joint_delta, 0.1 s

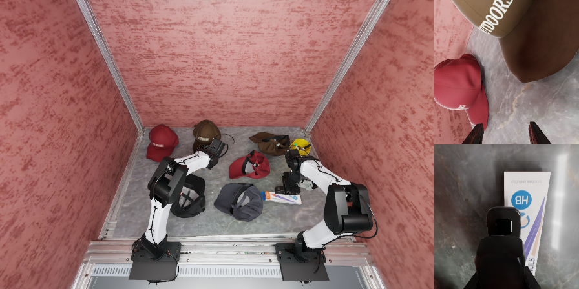R joints 2 92 59 -57 1 99, 269 -299 69, 0 -4 -100, -99 10 -1, 30. L joints -31 120 84 -24 -46 23, 470 155 92, 66 43 -61, -36 -54 -76, 40. Camera -117 60 890, 63 -1 -77, 1 -100 1

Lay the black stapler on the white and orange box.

R515470486484496519470
